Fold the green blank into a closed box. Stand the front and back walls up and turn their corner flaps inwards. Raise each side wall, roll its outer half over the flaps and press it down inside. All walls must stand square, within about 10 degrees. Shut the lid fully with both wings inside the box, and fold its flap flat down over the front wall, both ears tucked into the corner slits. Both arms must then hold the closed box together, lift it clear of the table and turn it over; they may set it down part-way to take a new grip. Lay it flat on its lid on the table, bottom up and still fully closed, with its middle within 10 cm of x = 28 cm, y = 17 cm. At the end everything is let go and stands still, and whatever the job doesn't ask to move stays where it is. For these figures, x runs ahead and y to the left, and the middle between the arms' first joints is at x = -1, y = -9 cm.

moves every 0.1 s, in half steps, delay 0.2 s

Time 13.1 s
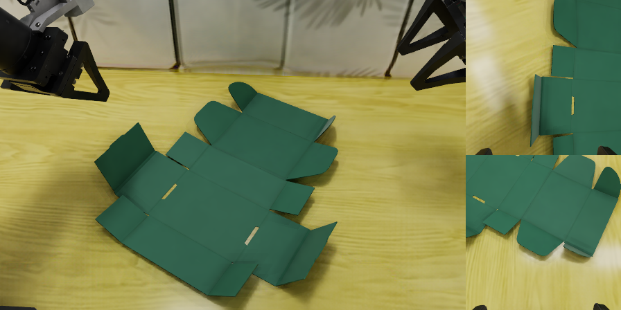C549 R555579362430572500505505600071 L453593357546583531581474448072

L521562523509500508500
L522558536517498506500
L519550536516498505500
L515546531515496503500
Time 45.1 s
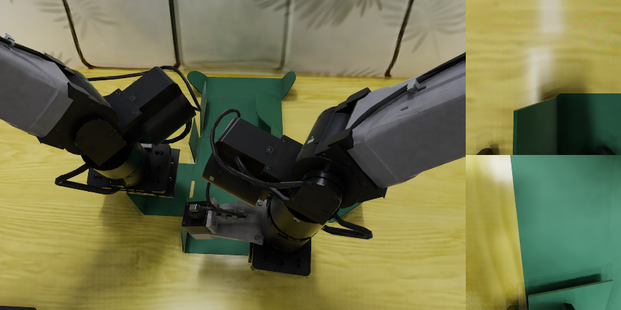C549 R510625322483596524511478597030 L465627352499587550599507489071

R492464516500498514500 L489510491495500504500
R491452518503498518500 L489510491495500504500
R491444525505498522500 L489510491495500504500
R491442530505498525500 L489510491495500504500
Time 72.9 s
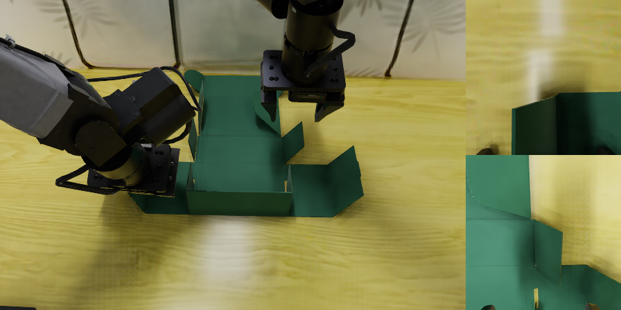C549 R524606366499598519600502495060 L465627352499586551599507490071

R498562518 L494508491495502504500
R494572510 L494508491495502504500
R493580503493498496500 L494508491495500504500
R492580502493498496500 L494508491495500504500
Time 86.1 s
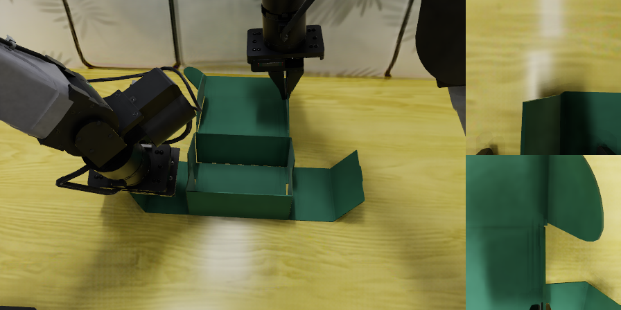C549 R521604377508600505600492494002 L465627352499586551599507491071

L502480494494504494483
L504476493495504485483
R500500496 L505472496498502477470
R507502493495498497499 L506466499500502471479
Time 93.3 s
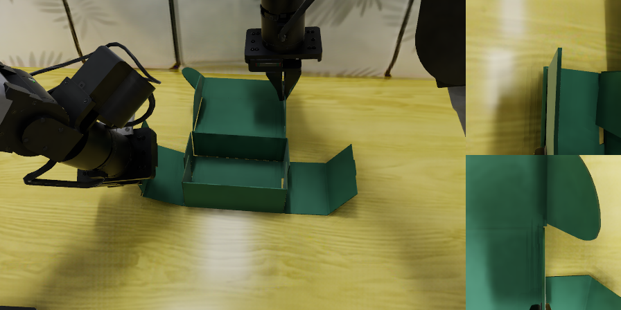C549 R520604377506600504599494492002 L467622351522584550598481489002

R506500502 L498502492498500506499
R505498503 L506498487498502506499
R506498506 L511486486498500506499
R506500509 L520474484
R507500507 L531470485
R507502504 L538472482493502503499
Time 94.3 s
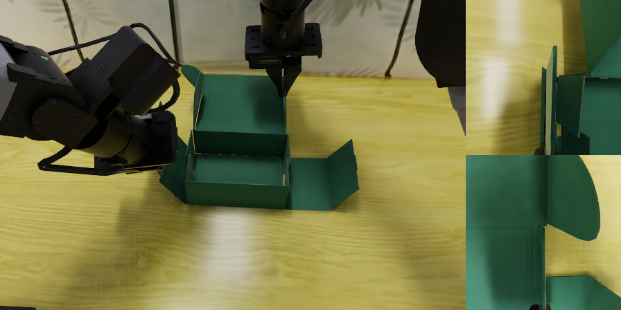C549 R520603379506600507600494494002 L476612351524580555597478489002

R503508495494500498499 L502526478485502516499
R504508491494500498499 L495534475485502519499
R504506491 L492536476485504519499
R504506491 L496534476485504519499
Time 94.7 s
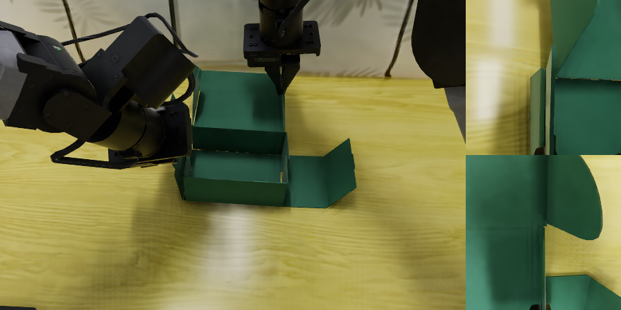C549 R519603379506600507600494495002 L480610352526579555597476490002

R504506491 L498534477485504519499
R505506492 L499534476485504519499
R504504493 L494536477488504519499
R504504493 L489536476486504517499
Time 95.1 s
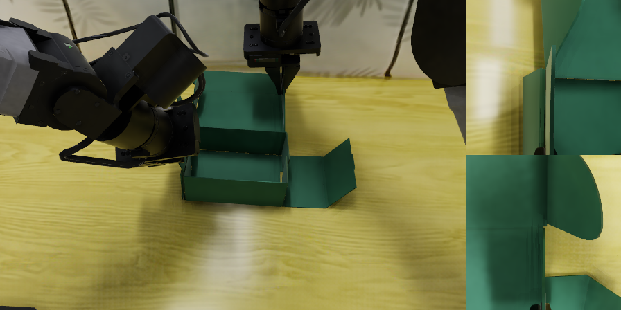C549 R520604379506600507600494495002 L482610352525580555597477490002

R504504493 L491534477487504516499
R504504493 L491534477486504515499
R504504493 L491534477486504515499
R504504493 L492534476486504515499
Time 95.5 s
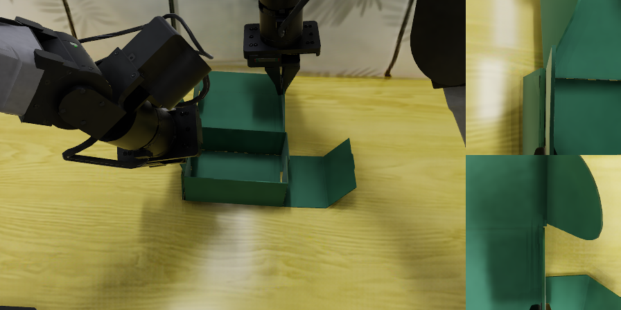C549 R520604379506600506600494495002 L482610351524580555597478490002

R504502493 L491532477487504513499
R503500495 L490524479489504510499
R503498495 L489520481490504508499
R503498495 L489520481490504508499
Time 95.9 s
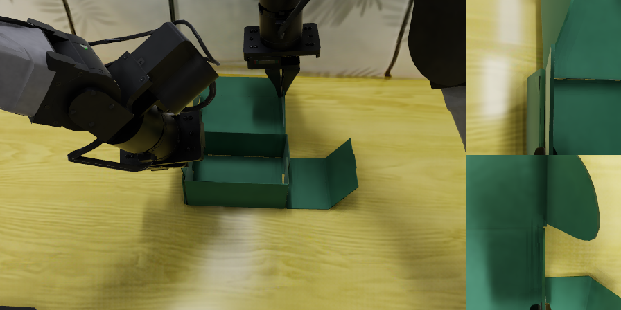C549 R520604379507600505600494495002 L482612351521581554598481491002

R503498495 L490520482490504508499
R503498495 L491518485491504506499
R502498497 L491516485492504505499
R502498497 L491516485492504505499
R502498497 L491516485492504505499
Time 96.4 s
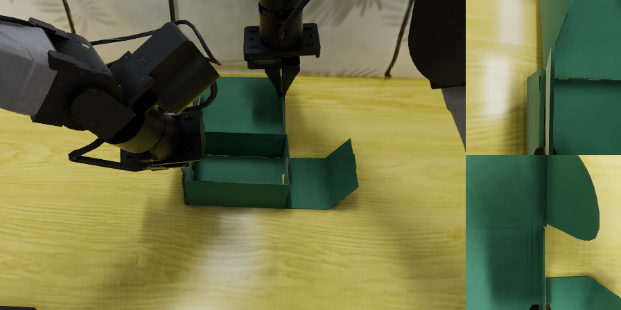C549 R520604379507600505600493495002 L482612351521582554598481490002

R502498497 L491516485492504505499
R502498497 L491516485492504505499
R502498497 L491516487492504505499
R502498497 L491516487492504505499
R502498497 L491516487492504505499
R502500497 L491514487492502505499
R502498497 L491514487492502505499
L491514487493502503499
L491514487492502505499
L491514487492502505499
L491514487493502503499
R502500504 L491514487493502503499
R502500511 L491514487493502503499
R502500511 L492512490493500503514
R500498512 L493508493493498503512
R497498515 L494504498495496504521
R491494525508500503499 L504480524508488498512
R489494528509498504499 L503440543519486496511
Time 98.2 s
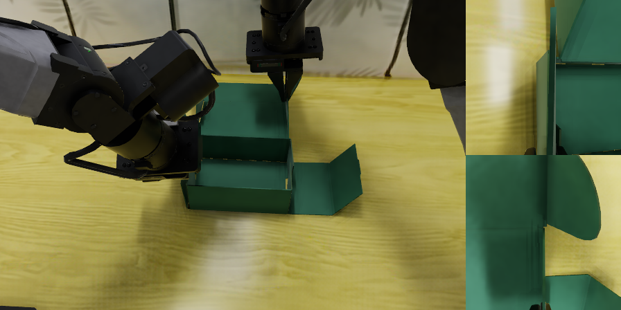C549 R521605376509600500599491494002 L481616345520588543598484488019

R487492532513498506499 L508396562529486492506
R487492532513500506499 L511378569533486490500
R489492528513500506499 L512356577537486486505
R490494527511500505499 L512372574539486484505
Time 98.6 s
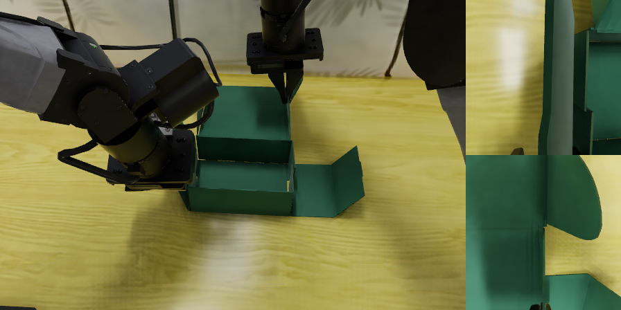C549 R521605376509600499599491495002 L478615343513592538599491488030

R493496522509500504499 L502366578540484485500
R496498517508500503499 L498372577541484488500
R498500511 L471380581553484489521
R501500506 L446394584565482492521
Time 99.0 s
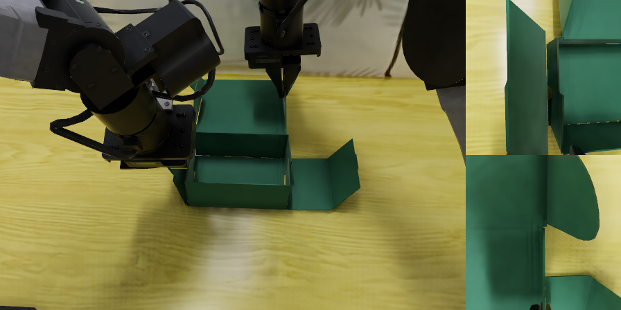C549 R520604379507600503600493495002 L477607344513592538599492487035

L448410581563482491510
L444432576554482497500
R504500498 L449440579550484496500
R504500498 L464454579548484495500
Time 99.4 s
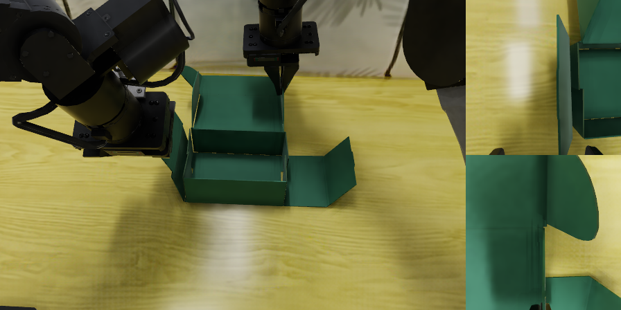C549 R519604380506600505600494495002 L469603345511588546599495486056

R505500496 L485462576548484493500
R505500496 L507470578548486493500
R502500497 L513474580548484493500
R502500497 L537466579547484494500
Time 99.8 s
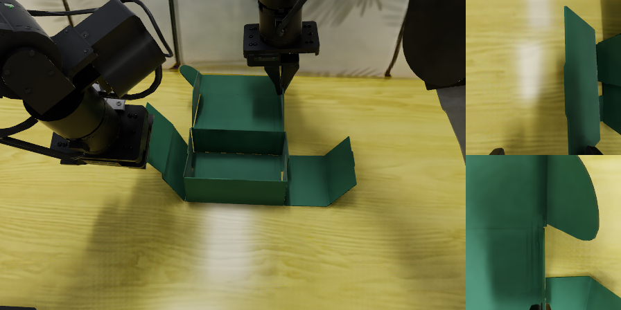C549 R520604380506600505600494495002 L462609345506588546599501485056

R502500497 L560452577547484494500
R502500497 L583438575548484493500
R502500497 L596420581551482488500
R502500497 L587422582550478482500
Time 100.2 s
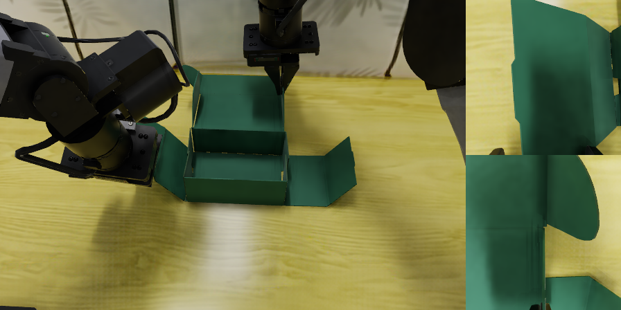C549 R520604380506600505600494495002 L466614345500589546598509482056

R502500497 L573434575545478482500
R502500497 L563444572544478480500
R502500497 L566446571544480480500
R502500497 L562446571543480478500
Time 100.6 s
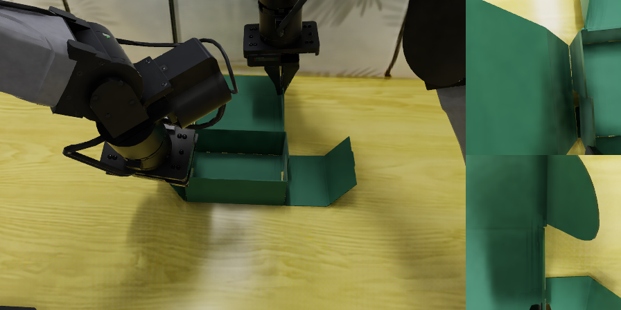C549 R520604380506600505600494495002 L474614346498587549598512482056

R500500496 L564450567541482474500
R500500496 L567456562538486470500
R500500496 L571462560537488469500
R500500496 L574474559536488466500
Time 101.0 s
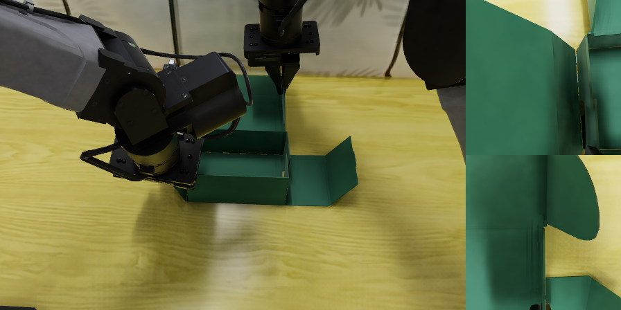C549 R520604380507600505600493495002 L474615347492585551597518486055

L574486559534490465500
L571494560535490463500
R498500496 L568494558535490461500
R495500497 L565486558535490461500
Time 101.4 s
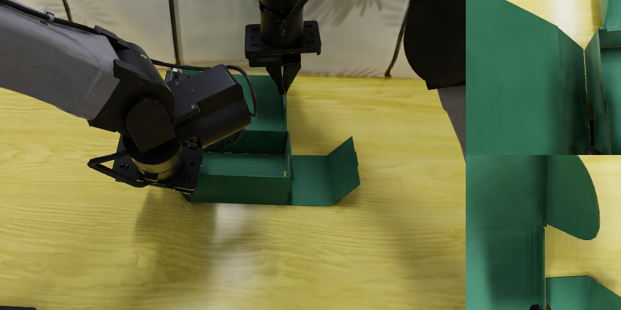C549 R521604380508600506600492495002 L474619348489585552597521487056

R495500497 L560490558532490461500
R495500497 L558494558532490461500
R495500497 L553498558529490462500
R495500497 L551500557528490463500
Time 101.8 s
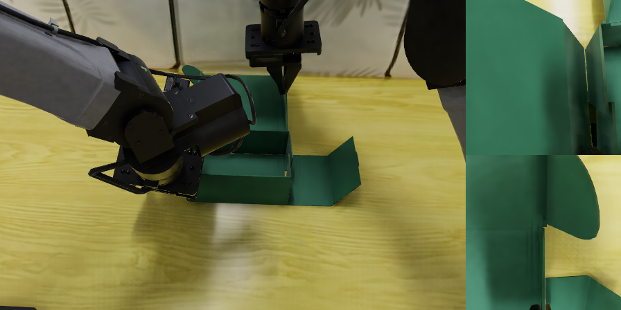C549 R521604380508600506600492495002 L474619348491583555597519487056

R495500497 L553500555526492467488
L555498555526492467488
L559492557529490466479
L551496554526490471481
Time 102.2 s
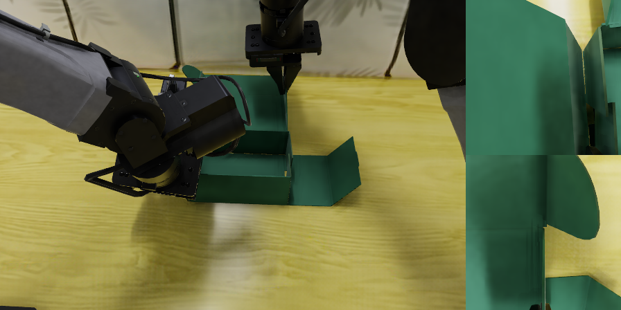C549 R521604380508600506600492495002 L474619348494583556598516487054

L553492555526490471472
L549494557527488472473
L544496554525488476464
L545494555528488475465
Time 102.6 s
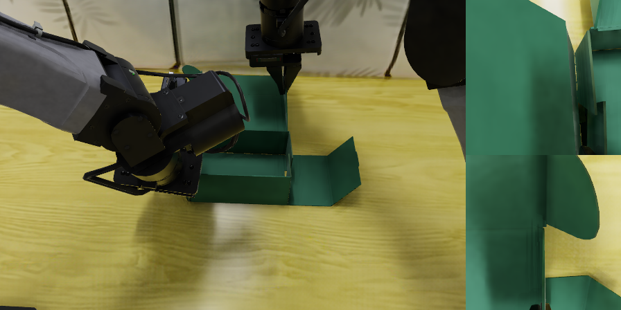C549 R521604380508600506600492495002 L476619348497583556598513486046

L542494553526488478460
L541492555527486480460
L517506551524484489484
R500500500500500500499 L500500500500500500500
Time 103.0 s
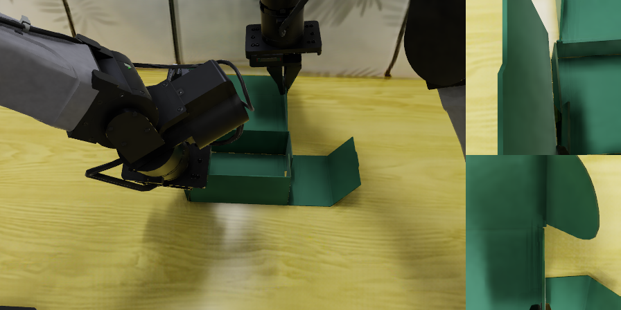C549 R521604380508600504599492493002 L481616348504581558599506485005

R500500500500500500499 L500500500
hold
hold
hold
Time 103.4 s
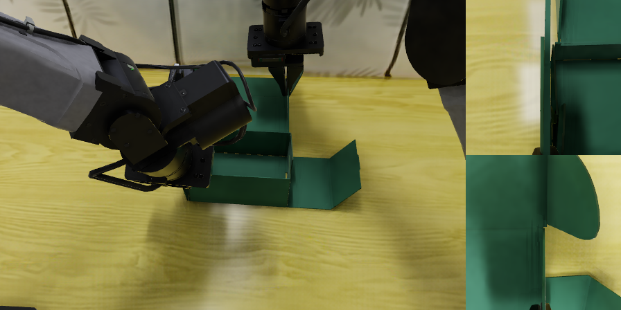C549 R522604379509600503599492491002 L481616348504581558599506485004

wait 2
R498506506
R498512511
R498512511 L498500503500498500514
R498512511 L496500502
R496512509 L495500504
R500510512 L508482524514496493494
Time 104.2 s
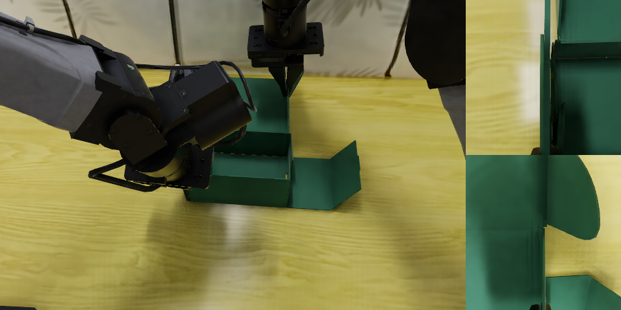C549 R521605379508600502599493492002 L479619344502586551598508482016

R501508513 L516450534523490486500
R501506513 L518426538530484483500
R500506512 L517404551531484482512
R500506512 L517384563531484482512
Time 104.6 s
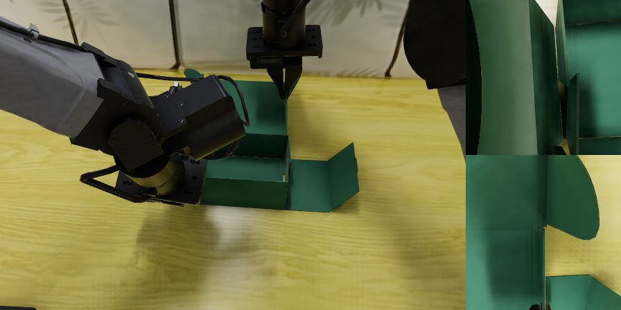C549 R521605379507600501599493492002 L478621343502588548598509481012

R502506511 L522368576532484476517
R502506511 L531380577533486474510
R502506508 L527382577535488475505
R503506507 L525398568534490477500
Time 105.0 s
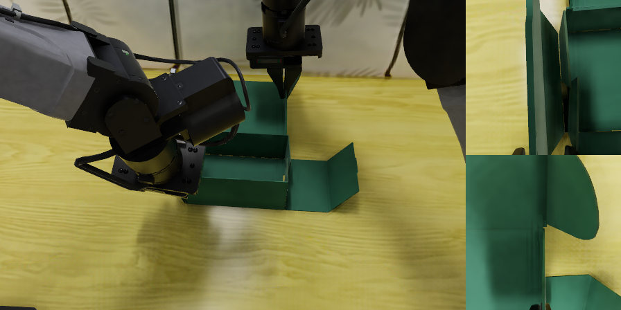C549 R521605379507600501599493492002 L477614344501588547598508483033

R503506507 L525388568535488475523
R503506507 L524382570538488474523
R503506507 L524378570539488473511
R503504507 L521382568538488474500
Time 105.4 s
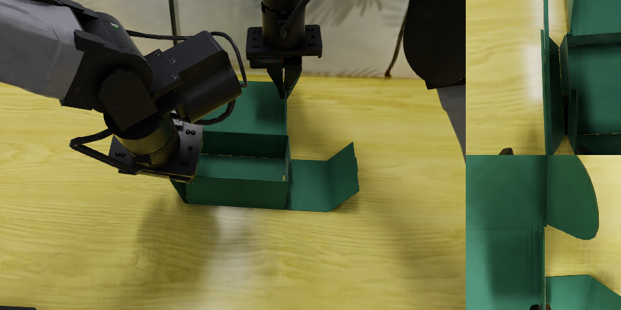C549 R521605379507600501599493492002 L477610346502588547598508482056

R503504507 L520390565538488474500
R501504506 L521394563537486476500
R502506504 L519396562537486476500
R502506504 L521394563538486474500
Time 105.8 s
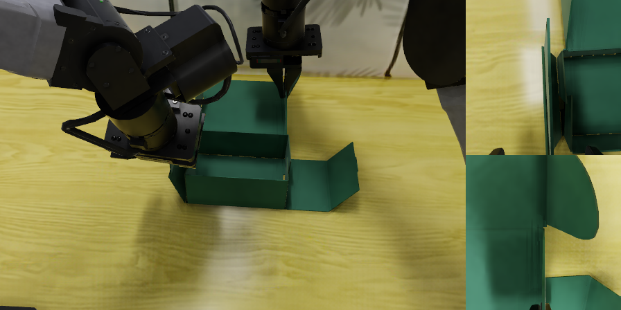C549 R521605379507600502599493492002 L477605347504588548598506482056

R504506505 L518394564538486474500
R502506504 L518396564538486474500
R502506504 L521400563538486474500
R502506504 L522406562537486476500
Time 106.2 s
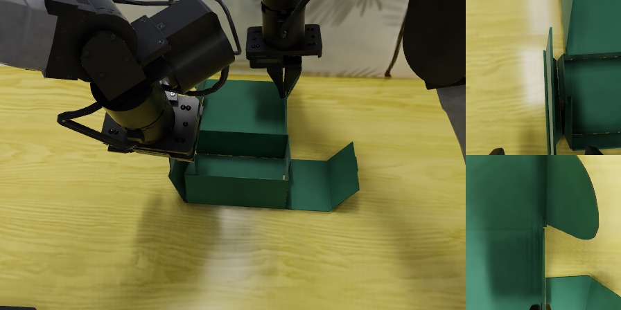C549 R521605379507600502599493492002 L477603348504587548598505482056

R502506504 L521410559537486476500
R502506504 L521410559537486476500
R502506504 L521410559537486476500
R502506504 L521410559537486476500
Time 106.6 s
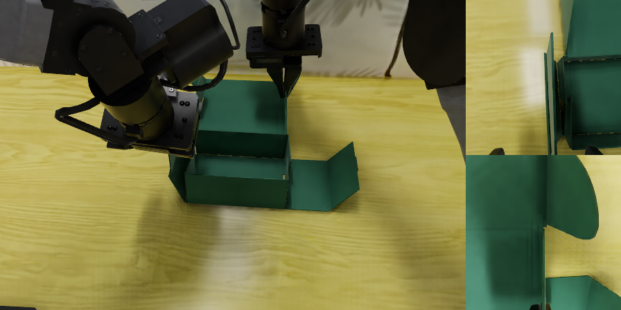C549 R521605379507600502599493492002 L477602348505587549598505482056

R502506504 L518420554535486479500
R502506504 L510442547530488486500
R502506504 L506466539524490492500
R501504503 L502480530519490496500
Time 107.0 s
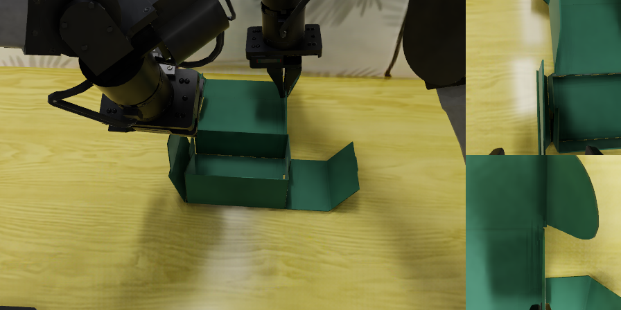C549 R521605379507600502599493492002 L479594351510583555599499484056

R501506503 L500486522514492497500
R502506504 L500492512508496498500
R502506504 L500498504
R502506504
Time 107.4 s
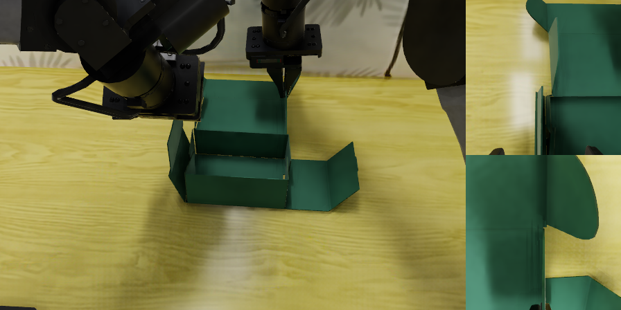C549 R521605379507600502599493492002 L479591355510578562599498487056

R502506504 L498504499
R502504504 L498506496
R502506504 L498506496
R501504503 L498506496
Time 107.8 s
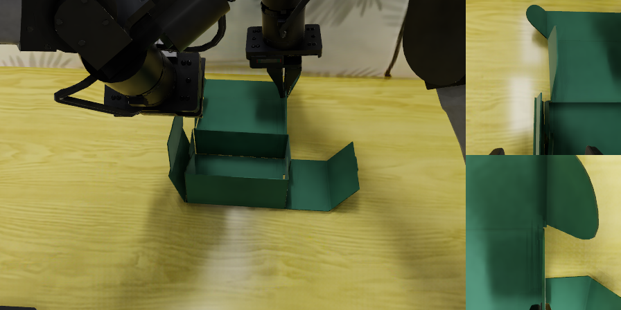C549 R521605379507600502599493492002 L479591356510577563599497488056

R501504503 L498506496
R501504503 L498506496
R502504504 L498504496
R503504502 L498506496
R502506504 L471508500
R503508507 L446510506500498500500
R502508508 L427510510
R502508508 L430506512500502496500
R501510506 L457516508501506498500
R502510501 L477528502499510502500
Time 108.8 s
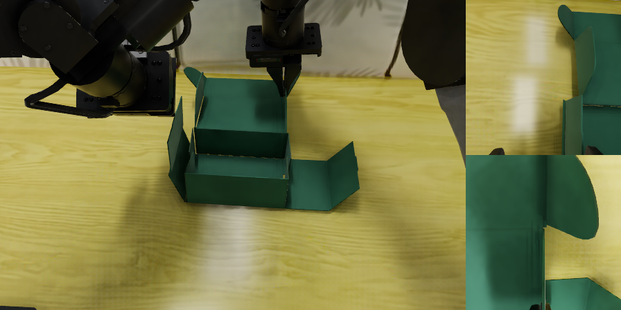C549 R521605380508600504599493492002 L465592357506576564600497494056

R503510499 L503544499498512503500
R501510498 L512552500498510503500
R501510498 L516552501499508502500
R501510498 L519556503499508502500
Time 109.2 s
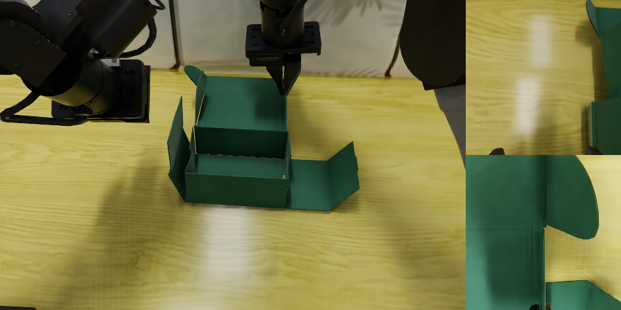C549 R521605381508600504599492492002 L462597357506576564600499492056

R501510498 L539544502497506505500
R501510498 L558530499497506508500
R501510498 L574514500499506509500
R502510497 L581496504505502508500
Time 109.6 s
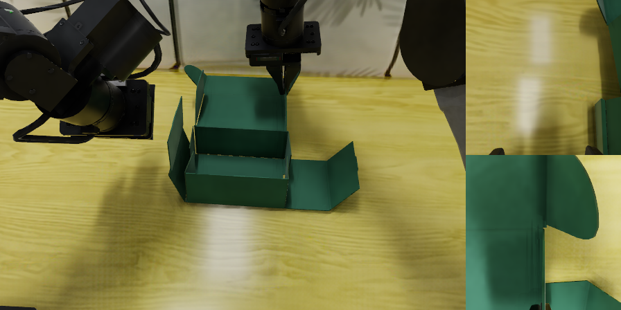C549 R521605381508600504599492492002 L466605356505578562599502489056

R502510497 L568496508504498505500
R500510496 L553510503503496507500
R500512496 L540520500500494507500
R500510496 L542524498500496507500
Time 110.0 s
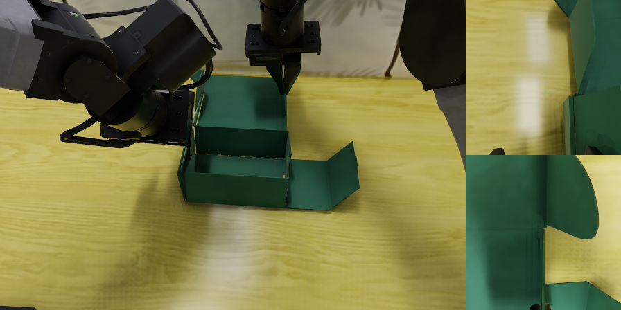C549 R521605381508600505599492492002 L477604357506577564599503488056

R500510496 L536524499
R500510496 L526524500
R502510494 L522526502
R502510494 L524528503
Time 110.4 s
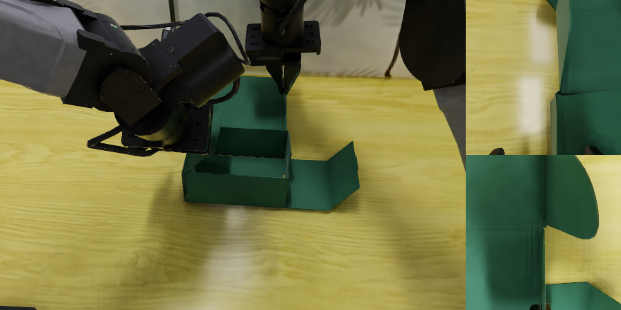C549 R521605381508600505599492492002 L480608356503577563599505489056

R502510494 L522538502
R502510494 L518548502
R502512494 L509552501
R502510494 L499556497
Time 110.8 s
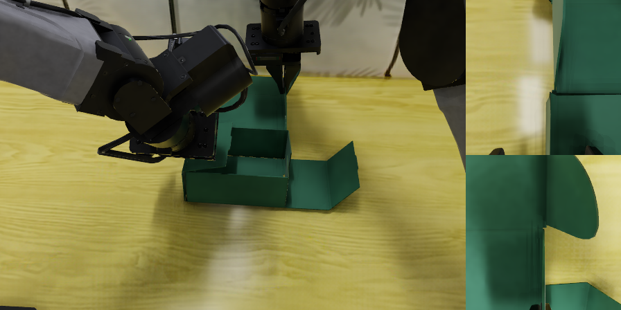C549 R521605381508600505599492492002 L482610357504577564599504490056

R502512494 L495550497
R500512493 L492544497
R500510493 L491540499
R501510491494500501499 L487538499498500506500
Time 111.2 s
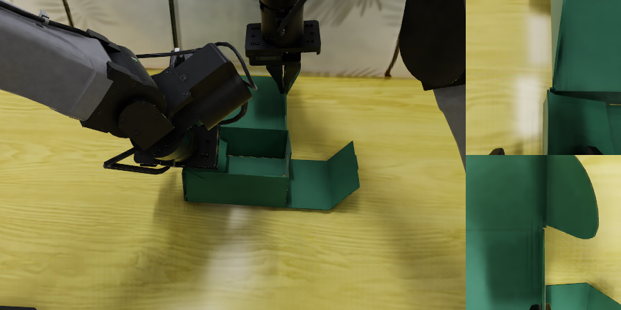C549 R521605382508600505599492492002 L482615357505576564599503489056

R501510491494500501499 L488538497498500506500
R501510491494500501499 L491534496497500508489
R501512491494500501499 L494530498497500508489
R501512491493500500499 L496526500497500508483
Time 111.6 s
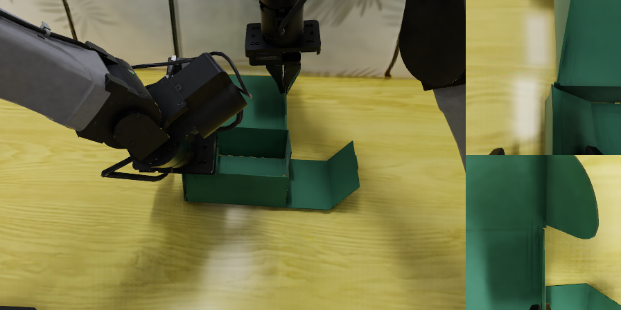C549 R521605382508599506599492492002 L481617357506576565599502489048

R502512489493500500499 L497526498496500509488
R500510488492500502499 L497526498496500509483
R501512487492500502499 L497524498496500509488
R501512487492500502499 L499522497497500508483
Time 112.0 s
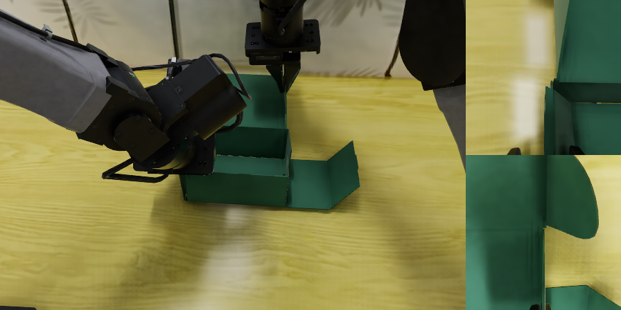C549 R521605382509599506599492492002 L482618357506576565599501489026

R501512487492500502499 L498522496496500509488
R501512484490500501499 L495524497495500511483
R501512484490500501499 L492524495496500514488
R501512484490500501499 L489524495496500514492
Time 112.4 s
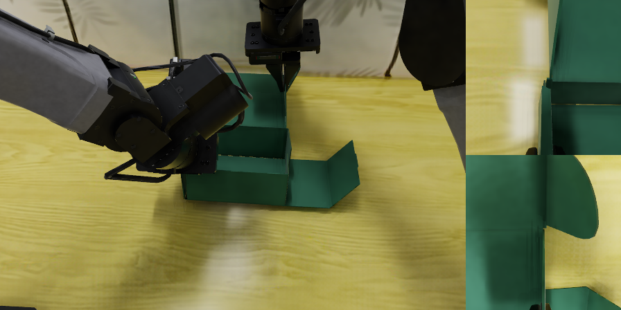C549 R521605383509599507599492492002 L483618357508575565599500489009

R501512484490500501499 L489524495496498514492
R501512484490500501499 L489524495495498511492
R501512484490500501499 L489524495495498511492
R501512484490500501499 L489524495495498508492
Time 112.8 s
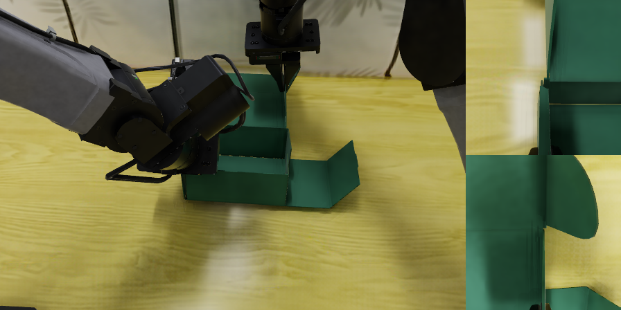C549 R521605383509599507599492492002 L483618357507575566599501488008

R501512484490500501499 L489524495495498508492
R501510484490500501499 L489524495495498508492
R501512484490500501499 L491524496495498508492
R501510484490500501499 L491522496495498508492
R501510484490500501499 L491522496495498508492
R501510484490500501499 L491524496495498508492
R501510484490500501499 L491524496495500508492
